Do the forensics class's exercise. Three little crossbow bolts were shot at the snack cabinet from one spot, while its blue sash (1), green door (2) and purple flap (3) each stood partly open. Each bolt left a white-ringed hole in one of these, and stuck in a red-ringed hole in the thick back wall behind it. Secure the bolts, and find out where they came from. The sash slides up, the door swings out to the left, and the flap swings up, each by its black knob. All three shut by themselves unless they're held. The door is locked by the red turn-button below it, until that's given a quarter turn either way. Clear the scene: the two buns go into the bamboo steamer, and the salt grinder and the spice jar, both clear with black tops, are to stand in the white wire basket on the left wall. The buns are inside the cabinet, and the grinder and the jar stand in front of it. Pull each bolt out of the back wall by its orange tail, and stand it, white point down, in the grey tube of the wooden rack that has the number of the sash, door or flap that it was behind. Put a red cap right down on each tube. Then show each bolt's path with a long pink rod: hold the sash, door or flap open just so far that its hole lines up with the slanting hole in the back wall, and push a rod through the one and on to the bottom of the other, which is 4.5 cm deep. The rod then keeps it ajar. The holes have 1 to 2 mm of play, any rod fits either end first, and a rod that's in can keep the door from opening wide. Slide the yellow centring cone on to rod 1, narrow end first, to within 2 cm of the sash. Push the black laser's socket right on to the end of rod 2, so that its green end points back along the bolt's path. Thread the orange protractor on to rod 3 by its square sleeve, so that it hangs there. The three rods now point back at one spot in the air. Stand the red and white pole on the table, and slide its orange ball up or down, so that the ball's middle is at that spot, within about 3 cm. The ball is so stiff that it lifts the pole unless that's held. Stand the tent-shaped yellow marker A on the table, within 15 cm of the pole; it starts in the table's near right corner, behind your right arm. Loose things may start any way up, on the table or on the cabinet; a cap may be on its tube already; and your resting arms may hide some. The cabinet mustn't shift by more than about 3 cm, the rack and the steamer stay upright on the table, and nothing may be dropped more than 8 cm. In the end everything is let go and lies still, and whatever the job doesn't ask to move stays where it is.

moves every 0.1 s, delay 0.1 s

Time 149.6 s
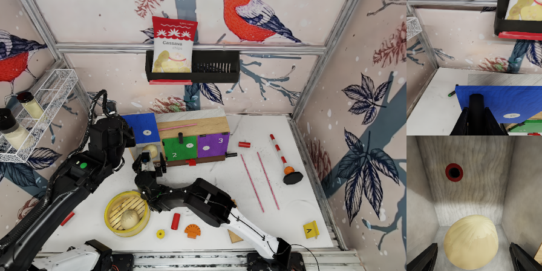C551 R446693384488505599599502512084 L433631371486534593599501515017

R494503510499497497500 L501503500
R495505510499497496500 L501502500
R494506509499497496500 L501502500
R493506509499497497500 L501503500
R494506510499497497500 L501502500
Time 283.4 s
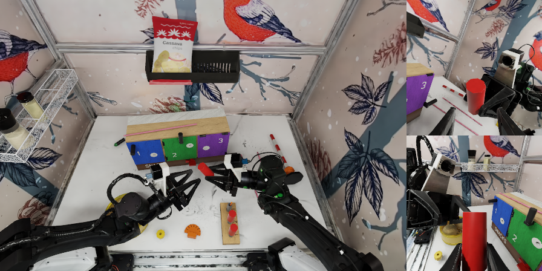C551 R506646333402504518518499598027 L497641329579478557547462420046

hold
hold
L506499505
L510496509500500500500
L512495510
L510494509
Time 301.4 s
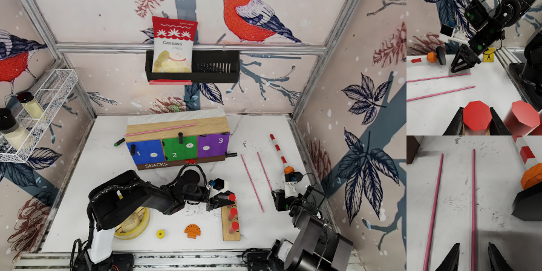C551 R584711347481565574598513514032 L533689330598517494494500400027

L499513500
L499511499
L498512500
L498512499
L498512499
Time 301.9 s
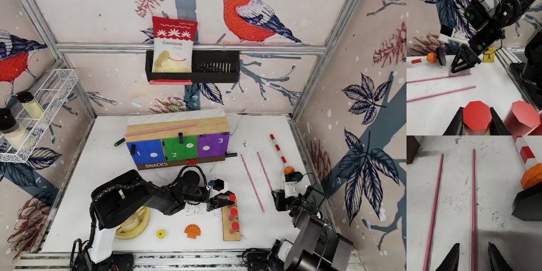C551 R584711347481565574598513514032 L534689330598516494494501400027

L498511499
L498511499
L498515498496500504490
L498519498495499506490
L497520498495499506490
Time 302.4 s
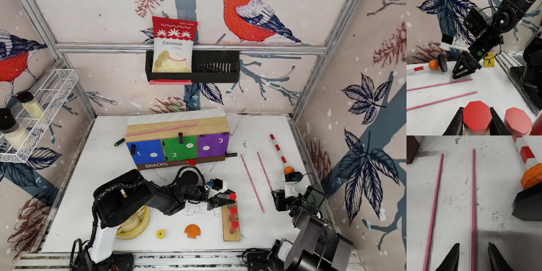C551 R584711347481565574598513514032 L534687330599511493493505400027

L497517499495499506490
L497516499495499506490
L497516498496499506490
L497516498496499505490
L497508499496499505490
L497499499496499505490
L498486499498500503490
L500468499
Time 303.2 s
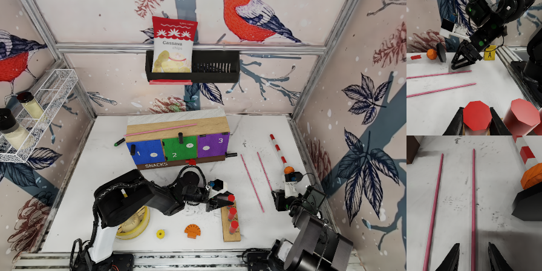C551 R584711347481565574598513514032 L533693331598519494495498400027

L501466499503501497490
L502466499503501495490
L503467500504501493490
L504467501504501492490
L504467501504501492490
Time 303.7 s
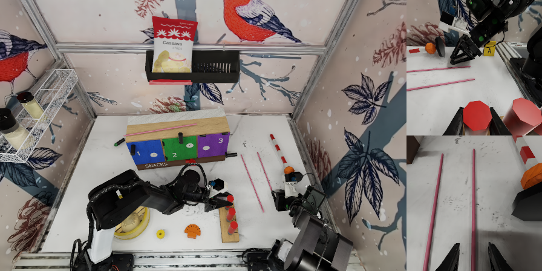C551 R584711347481565574598513514032 L532692330597523494495496400027

L504467501504501492490
L504468501504501492490
L505468501505501492490
L505469501506501491490
L505471502506501491490
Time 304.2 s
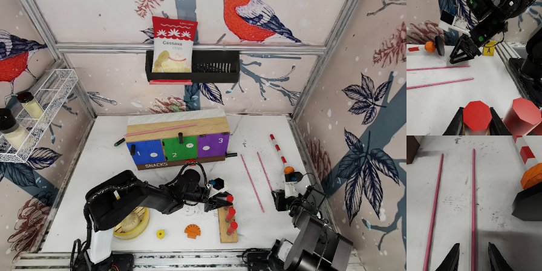C551 R584711347481565574598513514032 L531691330597524494495494400027

L505476502506501492490
L505481502505501493490
L504485501504501494490
L503490500503501496490
L502494500502501498490
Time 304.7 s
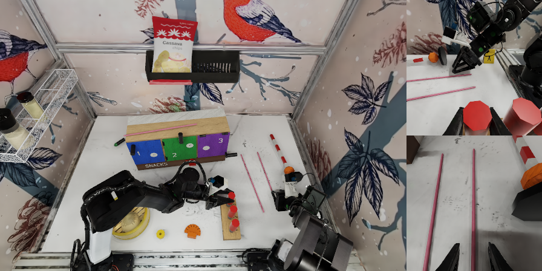C551 R584711347481565574598513514032 L533685331598518495495498400027

L501498500
hold
hold
hold
hold
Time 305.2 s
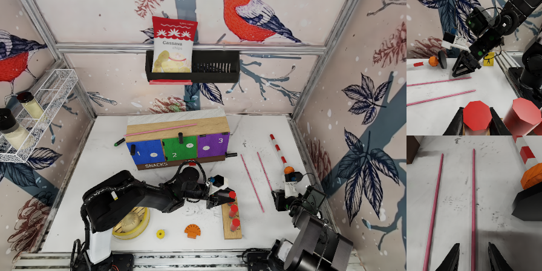C551 R584711347481565574598513514032 L533684331598516494494499400027

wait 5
L502504502
L504506505
L506508507
L507512509
L505519507
L502527505498500503490
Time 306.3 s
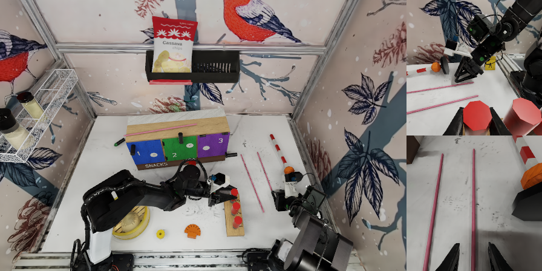C551 R584711347481565574598513514032 L535681332599514494494503400027

L500530502498500503490
L500528502498500503490
L499526501
L499525501
L499526501
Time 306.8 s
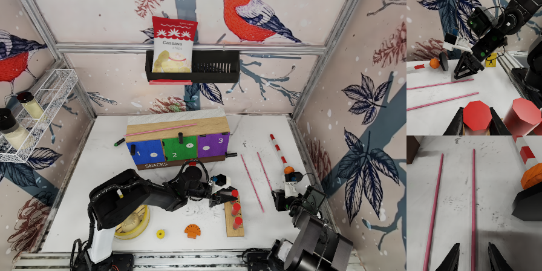C551 R584711347481565574598513514032 L536685332599515494493502400027

L498528501498499502490
L498527501498499503490
L497523501498499503490
L497521501498499503490
L496520501498499503490
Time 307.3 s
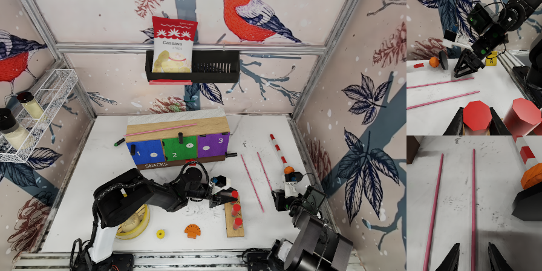C551 R584711347481565574598513514032 L536687333599515494493502400027

L497521501498499503490
L497521501498499503490
L497519500497499503490
L497515499498499502490
L497508499
L497509499498500502490
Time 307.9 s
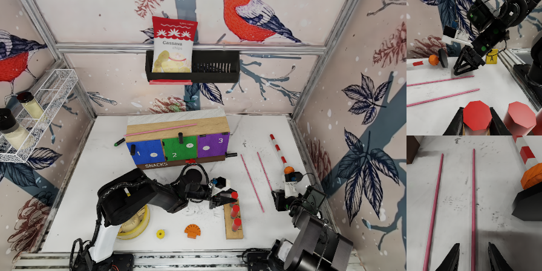C551 R584711347481565574598513514032 L536689333599513494493503400027

L496515499496499505490
L496519498495499507490
L497518499495499507490
L498515500496500506490
L498514500496500505490
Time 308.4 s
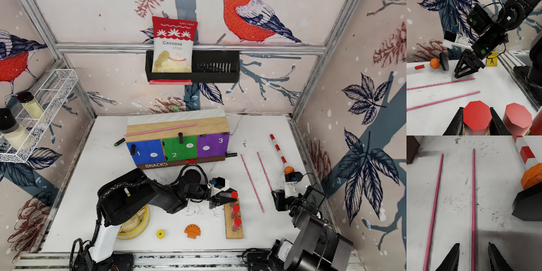C551 R584711347481565574598513514032 L536689333599512494494504400027

L498513499496500505490
L499510499497500504490
L499506499
L500502499
hold
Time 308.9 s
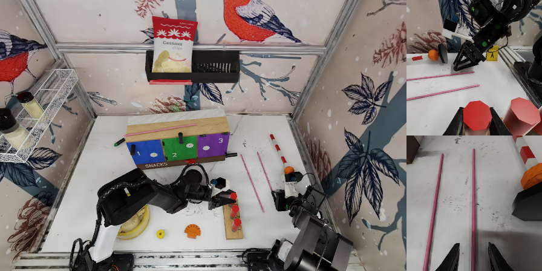C551 R584711347481565574598513514032 L535692333598517495495499400027

L500498499
L501498499
L501498499
L500498499
L500498499
hold
L501498499
hold
R499504506 L500498499501501499516
R497509511 L500498499501501499516
R497512517 L500498500501501499514
R501511520502502498500 L500498501
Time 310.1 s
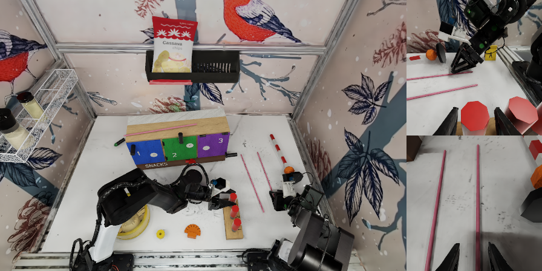C551 R581713348477566572597516517032 L535692332598517493493499400041

R505508522504503497500 L501498502
R507506523505504496500 L501498503
R508504516503504497500 L494497503
R508504509500505497500 L489495504
R508504502498505498500 L487494503
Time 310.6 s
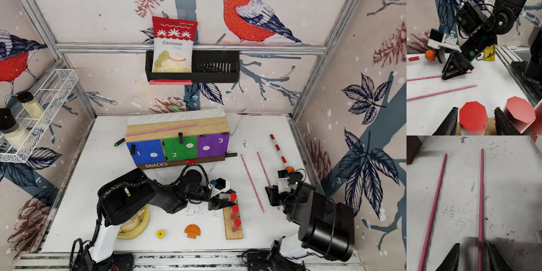C551 R580716355476562574597514519032 L535693332598517492493499400041

R507504501498505498500 L488488503
R507504500498504498500 L490481502503500497500
R507505500498504498500 L491478501503500497500
R506504500498503499500 L491478502503500497500
R505504499498503499500 L491479502503500497500
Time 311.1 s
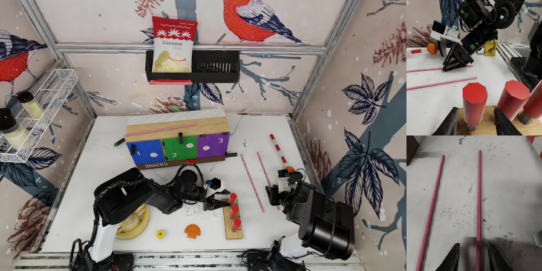C551 R580716355477562575597514518032 L530694332598519494494497400041

R504504498498502499500 L491482501503500497500
R503504498498502500500 L493484501503501498500
R502504498 L496484501503501498500
R501504498 L498484501503501497500
R500504497498501500469 L499484501503500498500
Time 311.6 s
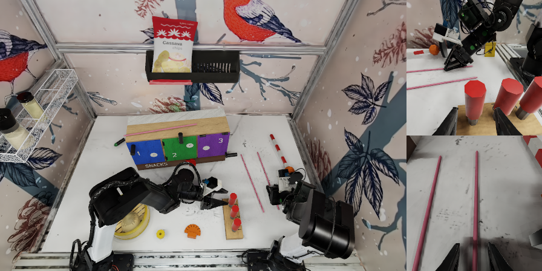C551 R581716356479562575598513517032 L528693333598518493494497400041

R499503497498501500469 L499485501503500498500
R496503496498499502488 L499485501503500498500
R495502496499498502500 L499488501
R495502497499498502500 L499495501
R496501497
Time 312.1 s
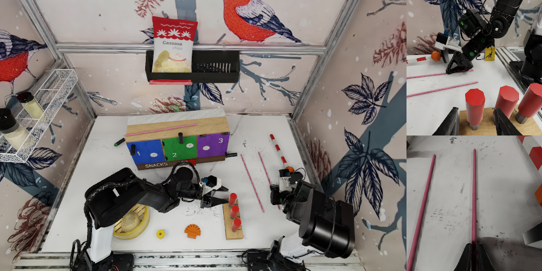C551 R583717356482563575598511514005 L528688333599516494493501400041

R496501497 L500503500
R496501498 L500502500
R496501498
R496501498
R497501498
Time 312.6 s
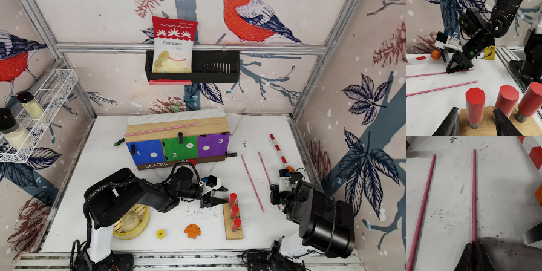C551 R583717356482563575598511514005 L527689333598517494494500400041

R497501498
R497501498
R498501498
R499501499
hold
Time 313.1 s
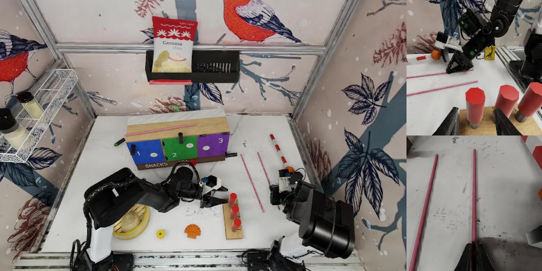C551 R582717356480563575598512515005 L527689333598517494494500400041

hold
hold
R500491499 L485491503499494500500
R500480499 L470482505498489501500
R498468497 L459475507498484502500
R498459499500500499496 L459470510499482501500
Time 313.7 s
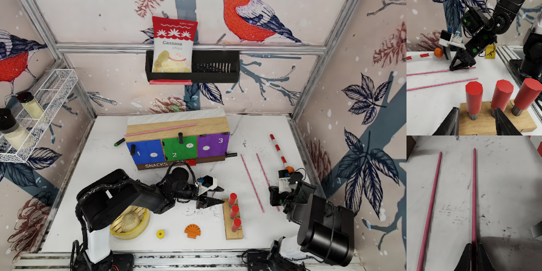C551 R580716353478566572598515516005 L522687333598518498498500400041

R500451503503500498496 L461476511497482502500
R503456509505501497496 L472493509495486503500
R498457504504500497496 L472498508494485504500
R493456499503500497496 L470499507494483505500
R491448496505500496496 L462495507494481505500
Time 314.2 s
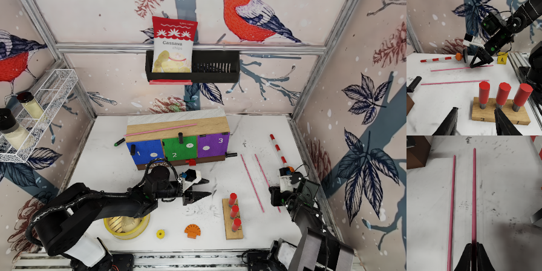C551 R576706348475569567597520516005 L509676335597517515515501401041

R497453503507501496496 L471493508496485503500
R495457499505502497496 L472497508495484503500
R491458496503501498496 L472505507493483504500
R486452493504500497496 L465504506493481505500
R493454500507501496496 L473501507494484503500
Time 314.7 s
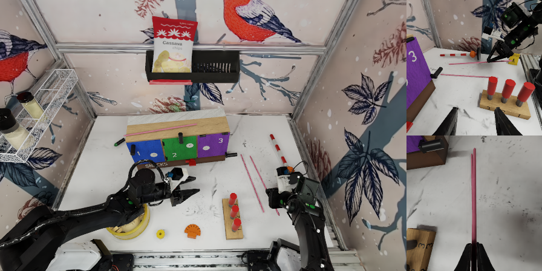C551 R569696341471572563596522518005 L497670336593519532532501405041

R490459499507501497496 L474502508494484503500
R486463495505500498496 L473508508493483504500
R479459492505498498496 L468508508492481504500
R488460499508500498496 L475506507494484503500
R487460501508500498496 L475506508493483503500
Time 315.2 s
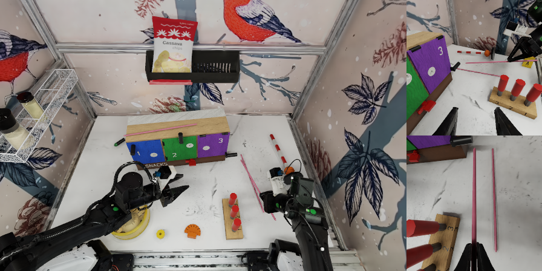C551 R559687333466575557594524525005 L487665337586520547548501412041

R483463499506499499496 L474510508492482504500
R475459496507497499496 L470509508492480504500
R484460503510500500496 L476509507494484503500
R483462507511501500496 L476511507493484503500
R478462509510500501496 L474512508493483503500
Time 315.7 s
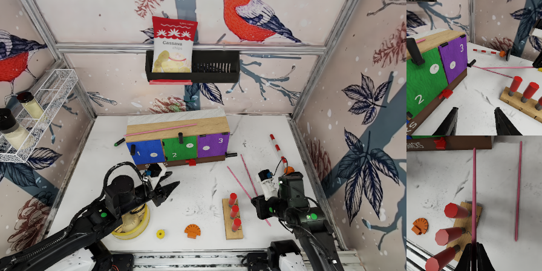C551 R549682325461579548591525532005 L478663339575523562563499423041

R467457508511495501496 L470510508493481503500
R477459515513500503496 L476508507494484502500
R475461521513502503496 L476509508494483502500
R470462523514502504496 L474509509494482502500
R458458523515498505496 L471505510495480502500
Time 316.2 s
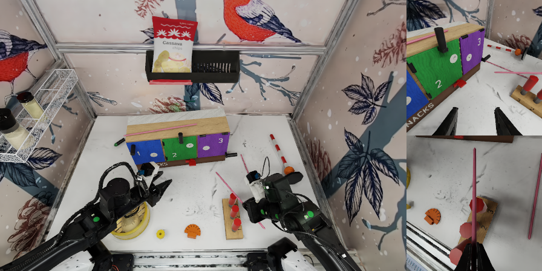C551 R539679320459582540587523543005 L470664340565527571575498433041

R466458526516501507496 L477502508496484501500
R463457530517504509496 L477501509496483501500
R457455531518504511496 L475499510497482501500
R446454530518501512496 L472495512498480500500
R456455530518503513496 L478493510499484499500
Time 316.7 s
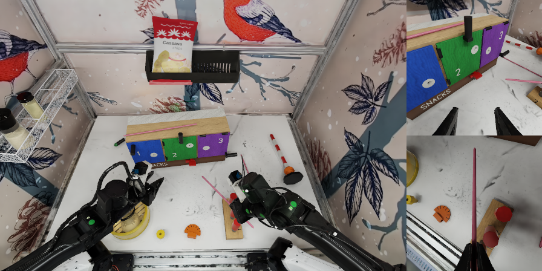C551 R528677319460585534583518552005 L462667342550532581585498448041

R454456531518505514496 L477491511499483499500
R450458530518505515496 L476491512499482499500
R440456529518504516496 L472490514499480499500
R449457529517505517496 L477491512500483499500
R448458528516506518496 L477491512501482499500
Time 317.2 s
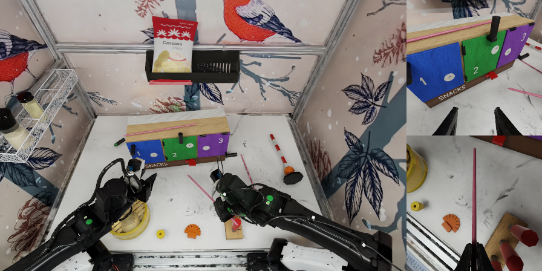C551 R514677321461585536581513557005 L455665345535534587593499463041

R446457527516506519496 L476492514501482499500
R436457526516505519496 L473492517500479499500
R447458525515505519496 L479492514500484499500
R460458524514506519496 L486492509501488499500
R458456525514506519496 L483493512501486499500
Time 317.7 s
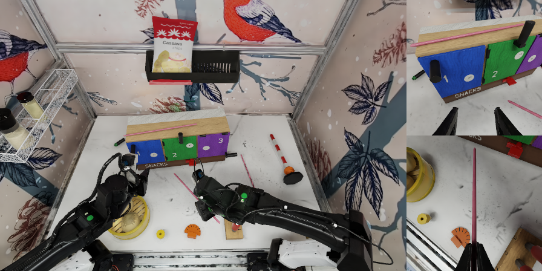C551 R502679323461584539581511558005 L448665349520534592598499479041

R446458526514505519496 L477493518501482499500
R440460526514504518496 L475492520501480499500
R445461532513505519496 L472492527503478499500
R452458538513505519496 L471490532505476498500
R461456534512506519496 L474490537506479498500
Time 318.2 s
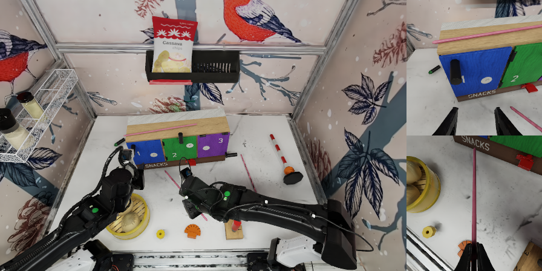C551 R491680326460582541581510558005 L440667355502537593600502497041

R468456529512505518496 L480491537506484497500
R475457523511504517496 L487491535507490497500
R477459521511504517496 L491489535508494496500
R478459521511504517496 L498487526508497496500
R478459520511504516496 L502486517507499497500
